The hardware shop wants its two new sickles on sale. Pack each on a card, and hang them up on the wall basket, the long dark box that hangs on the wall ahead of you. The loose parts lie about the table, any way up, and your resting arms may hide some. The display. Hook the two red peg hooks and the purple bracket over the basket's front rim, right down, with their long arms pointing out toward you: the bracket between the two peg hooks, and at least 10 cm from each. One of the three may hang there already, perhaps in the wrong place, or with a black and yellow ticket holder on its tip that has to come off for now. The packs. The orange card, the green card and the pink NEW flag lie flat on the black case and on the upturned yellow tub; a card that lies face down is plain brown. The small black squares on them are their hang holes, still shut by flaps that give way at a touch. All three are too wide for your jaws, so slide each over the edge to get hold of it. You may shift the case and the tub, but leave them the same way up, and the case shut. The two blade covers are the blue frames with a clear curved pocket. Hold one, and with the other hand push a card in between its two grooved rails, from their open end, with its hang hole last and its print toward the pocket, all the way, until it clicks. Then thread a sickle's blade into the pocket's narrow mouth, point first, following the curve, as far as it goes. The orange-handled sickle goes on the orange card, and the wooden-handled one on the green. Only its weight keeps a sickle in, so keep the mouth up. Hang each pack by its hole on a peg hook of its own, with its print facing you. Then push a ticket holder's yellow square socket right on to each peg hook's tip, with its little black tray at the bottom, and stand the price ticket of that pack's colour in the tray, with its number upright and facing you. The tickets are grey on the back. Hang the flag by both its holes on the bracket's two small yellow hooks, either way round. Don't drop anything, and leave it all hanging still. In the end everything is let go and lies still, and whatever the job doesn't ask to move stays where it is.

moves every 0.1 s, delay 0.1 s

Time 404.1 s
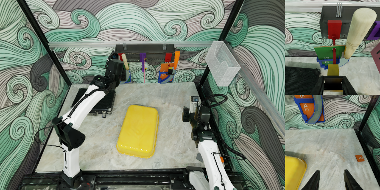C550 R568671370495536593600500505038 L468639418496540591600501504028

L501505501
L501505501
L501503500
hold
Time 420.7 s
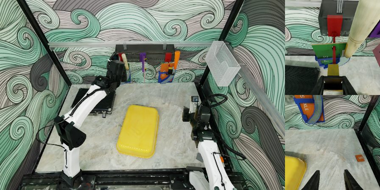C550 R568671370495536593600500505038 L468642420496542591600501504028

L500496497
L500496497
L500497498
L501498498
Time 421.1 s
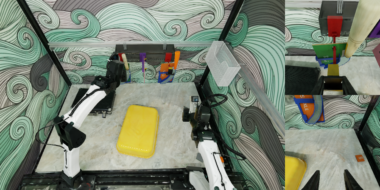C550 R568671370495536593600500505038 L468641419496542591600501504028

hold
hold
L500503501
L500502501
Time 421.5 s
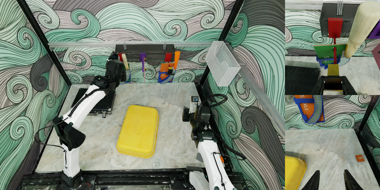C550 R568671370495536593600500505038 L468640419496541591600501504028

L501503501
L501503501
L501502501
L500502501
L500502501
L500502501
L501502501
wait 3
L500502501
L501502501
L501503501
L501504501
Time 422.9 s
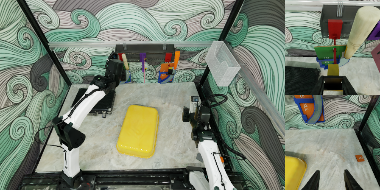C550 R568671370495536593600500505038 L468639419496540591600500504028

L500506501
L501506501
L501506501
L501505501
